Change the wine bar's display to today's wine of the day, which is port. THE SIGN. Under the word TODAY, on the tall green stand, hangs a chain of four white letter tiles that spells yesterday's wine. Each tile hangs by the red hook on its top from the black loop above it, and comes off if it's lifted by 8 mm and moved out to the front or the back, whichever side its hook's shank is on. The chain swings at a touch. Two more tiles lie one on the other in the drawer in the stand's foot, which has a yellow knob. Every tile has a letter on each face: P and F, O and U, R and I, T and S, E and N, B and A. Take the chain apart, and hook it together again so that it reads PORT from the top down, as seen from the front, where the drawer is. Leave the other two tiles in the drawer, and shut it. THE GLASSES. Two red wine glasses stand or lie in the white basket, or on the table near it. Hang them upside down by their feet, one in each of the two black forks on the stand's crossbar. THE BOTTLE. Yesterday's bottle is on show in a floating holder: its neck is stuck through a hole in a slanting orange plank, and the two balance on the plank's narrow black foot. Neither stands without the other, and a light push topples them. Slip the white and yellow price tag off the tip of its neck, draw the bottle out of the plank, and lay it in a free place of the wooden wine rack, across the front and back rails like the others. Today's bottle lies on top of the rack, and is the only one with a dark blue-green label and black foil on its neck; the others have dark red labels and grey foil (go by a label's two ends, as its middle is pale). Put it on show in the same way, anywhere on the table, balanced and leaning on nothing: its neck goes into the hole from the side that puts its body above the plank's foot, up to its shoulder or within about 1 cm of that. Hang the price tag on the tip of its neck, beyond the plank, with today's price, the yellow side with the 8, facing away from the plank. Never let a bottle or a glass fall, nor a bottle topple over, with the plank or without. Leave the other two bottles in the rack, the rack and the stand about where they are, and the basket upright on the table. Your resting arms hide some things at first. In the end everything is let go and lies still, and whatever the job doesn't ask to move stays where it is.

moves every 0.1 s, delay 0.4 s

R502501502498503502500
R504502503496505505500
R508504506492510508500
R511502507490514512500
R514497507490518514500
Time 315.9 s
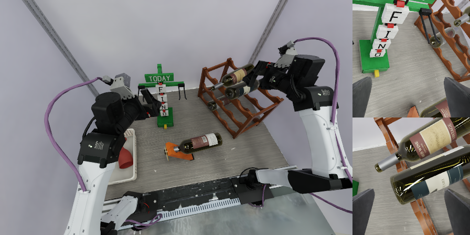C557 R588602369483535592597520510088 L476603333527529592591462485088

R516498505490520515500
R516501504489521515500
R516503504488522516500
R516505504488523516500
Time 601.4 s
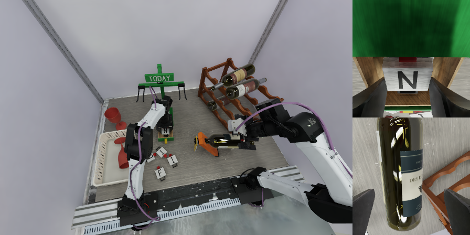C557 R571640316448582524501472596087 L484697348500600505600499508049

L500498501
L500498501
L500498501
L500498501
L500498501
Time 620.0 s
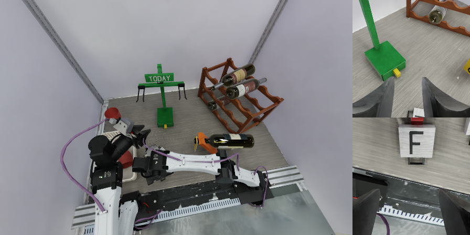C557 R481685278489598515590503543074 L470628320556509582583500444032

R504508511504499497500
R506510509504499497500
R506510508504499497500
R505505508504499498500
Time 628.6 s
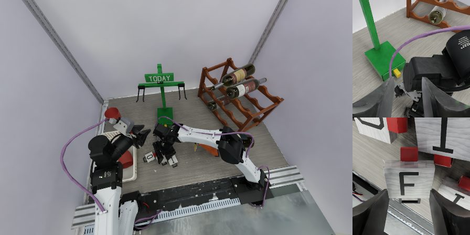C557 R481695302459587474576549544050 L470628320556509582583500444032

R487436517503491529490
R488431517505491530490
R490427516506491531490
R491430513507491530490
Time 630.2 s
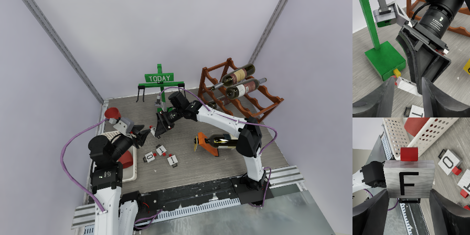C557 R476652324414542470517579560050 L470628320556509582583500444032

R525434497525490532490
R529433494527491532490
R530434491529492533490
R532438486530492532490 L507494499500505500540
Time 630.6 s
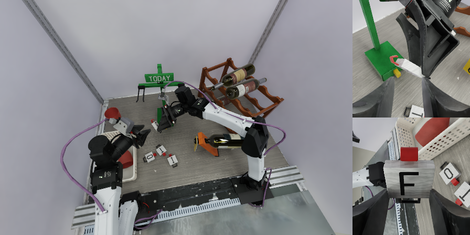C557 R480643328409529470502574567050 L470628320556509582583500444032

R533441484530493531490 L515487497501509499540
R533445482530494530490 L525478495501515498532
R534448481529496529490 L534472492501520498500
R527457482525497523490 L530477492500518498500
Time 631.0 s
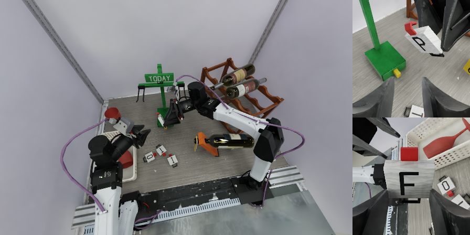C557 R488631328405513471484560579049 L470628320556509582583500444042

R527460481523497522490 L531477490500520497500
R528461480523498521490 L532479488498521497500
R526469482519499518490 L529483489498519497500
R525470483518500517490 L529480488499519497500
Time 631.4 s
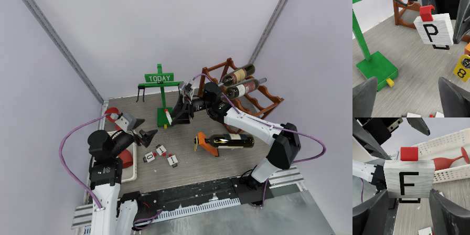C557 R497621325405498470471537588049 L477619320568505573573502432074

R522471484517500515490 L526482487498517497500
R520475485515500513490 L525482489499517498500
R516480487512500510490 L519486491499513498500
R514483489510500509490 L515489492499511499500
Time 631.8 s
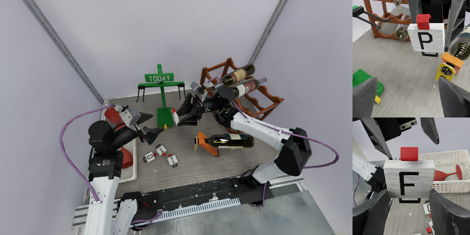C557 R503615322406488468466520592049 L486613318580503560560502420074

R512486490508499507490 L512492493498509499500
R511489491507500506490 L512491493499509499500
R510489491506500505490 L511493494498508499500
R510489491506500505490 L510496494498507499500
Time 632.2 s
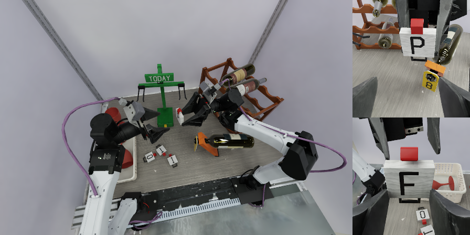C557 R506611320407483467465508593050 L492607316587502549549501413074

R509490492505500504490 L509495495498507499500
R508491493505500504490 L508495495498507499500
R507492493504500503490 L508494495499506499500
R507493493504500503490 L506496496499505500500
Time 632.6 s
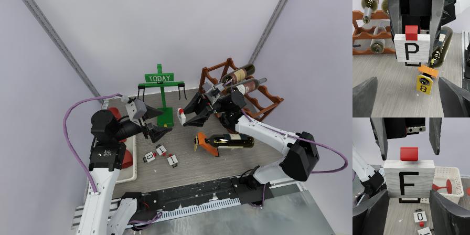C557 R507610319408481466465505594050 L495604315591501542542502409074

R507493494503500503490 L505498497499503500500
R506493494503500502490 L503500498
R504494497502500502490 L502502498
R501498499 L501503499
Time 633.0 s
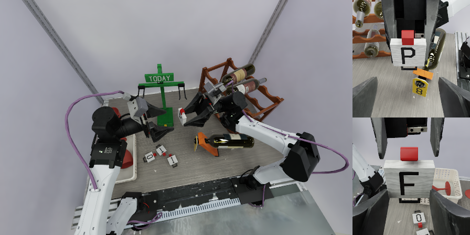C557 R508610319408481466465503594050 L497603314593500537537501407074

L501503499
R499503502 L501503499
R499503502 L501503499
R499503502 L500503500
